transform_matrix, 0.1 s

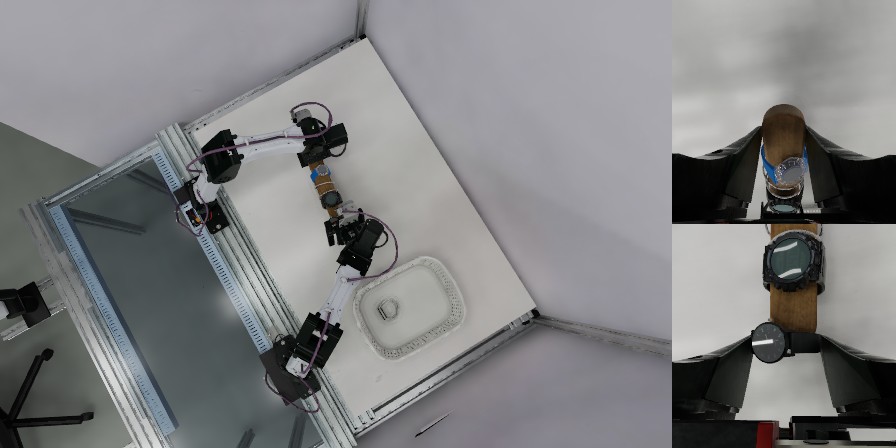R 346 25 79, 2 81 -59, 98 -13 -14, 75. L 385 247 78, 3 26 -97, 99 -14 0, 49. Camera 246 -106 1397, 7 10 -99, 86 -51 1
right matrix: 0.191 0.981 0.022 0.346 0.572 -0.129 0.810 0.025 0.798 -0.142 -0.586 0.079; gripper: 0.075
left matrix: 0.137 0.990 0.034 0.385 0.956 -0.141 0.257 0.247 0.259 -0.003 -0.966 0.078; gripper: 0.049

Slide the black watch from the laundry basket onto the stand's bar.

right matrix: 0.194 0.980 0.041 0.350 0.563 -0.146 0.813 0.028 0.803 -0.135 -0.580 0.082; gripper: 0.061
left matrix: 0.139 0.990 0.035 0.385 0.956 -0.143 0.257 0.247 0.259 -0.003 -0.966 0.078; gripper: 0.038
